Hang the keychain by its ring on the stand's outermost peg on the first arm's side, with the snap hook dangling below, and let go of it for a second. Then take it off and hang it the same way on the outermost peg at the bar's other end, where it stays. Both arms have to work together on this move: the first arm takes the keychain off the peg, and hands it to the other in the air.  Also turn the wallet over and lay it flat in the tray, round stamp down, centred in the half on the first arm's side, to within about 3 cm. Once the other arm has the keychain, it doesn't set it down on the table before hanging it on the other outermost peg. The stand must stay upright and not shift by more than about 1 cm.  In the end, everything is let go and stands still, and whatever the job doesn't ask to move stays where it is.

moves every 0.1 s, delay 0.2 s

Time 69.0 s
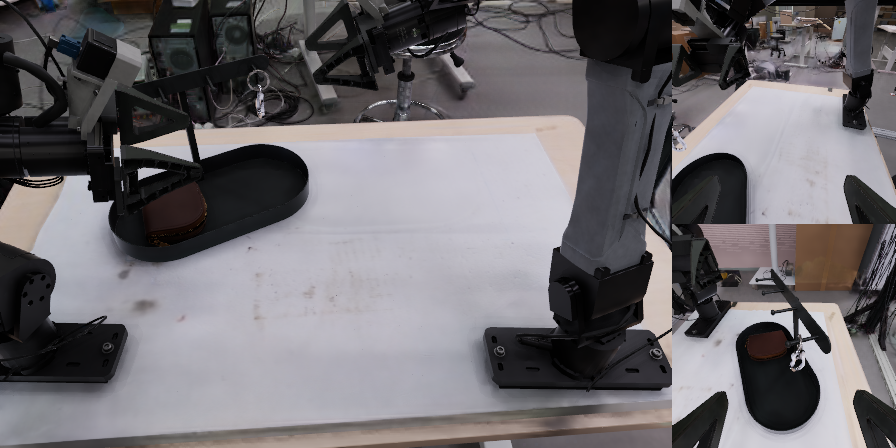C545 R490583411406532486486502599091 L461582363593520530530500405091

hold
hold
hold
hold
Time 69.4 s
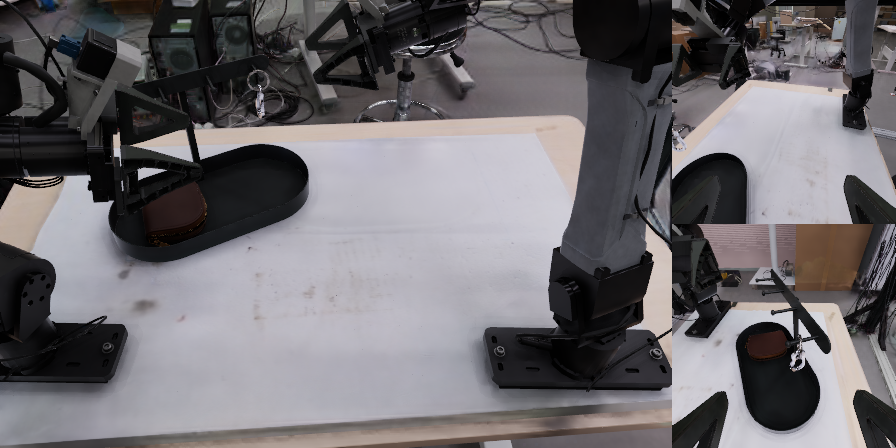C545 R490583411406532486486502599091 L461582363593520530530500405091

hold
hold
hold
hold
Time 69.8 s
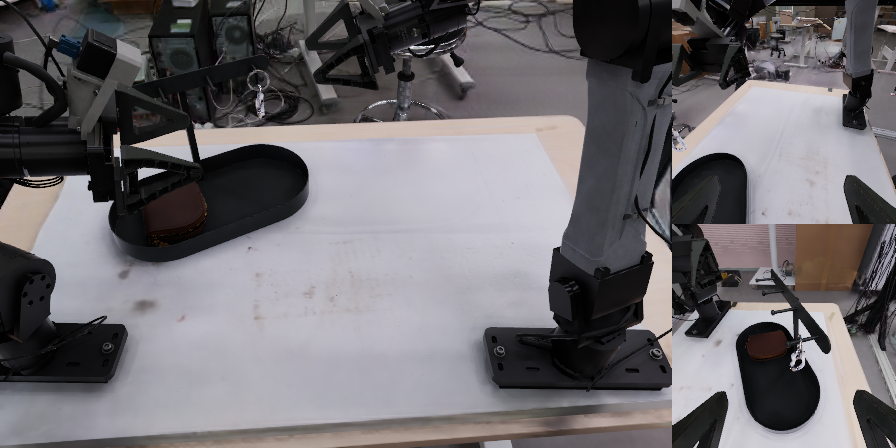C545 R490583411406532486486502599091 L461582363593520530530500405091

hold
hold
hold
hold
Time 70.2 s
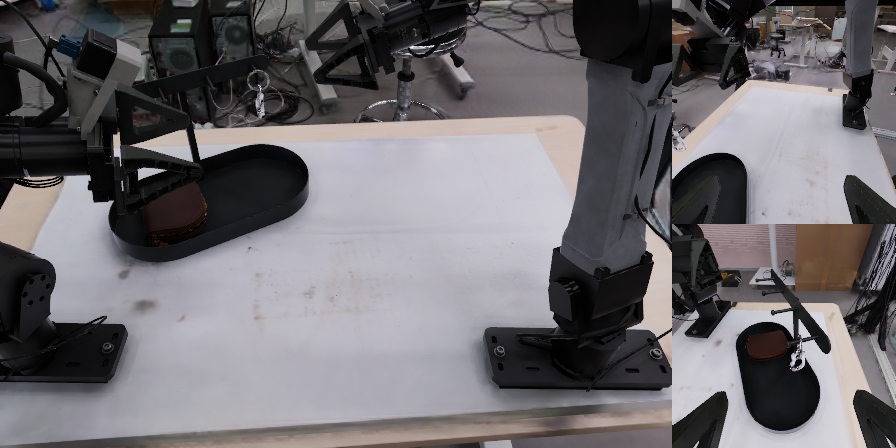C545 R490583411406532486486502599091 L461582363593520530530500405091

done
